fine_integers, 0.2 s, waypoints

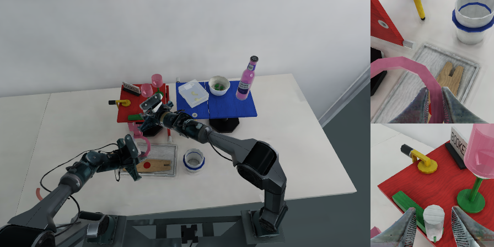R 383 133 224, 61 62 -49, 72 -70 0, 38. L 229 150 148, 42 -59 -69, -88 -44 -16, 15. Camera -123 11 916, 54 -3 -84, -4 -100 1
38293,13314,22367,-22277,-9405,-13007,3838,22851,14984,14824,22112,-14732,10555,1525

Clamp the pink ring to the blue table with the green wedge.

38310,13304,22431,-22325,-9341,-13028,0,22854,14991,14826,22110,-14743,10562,0
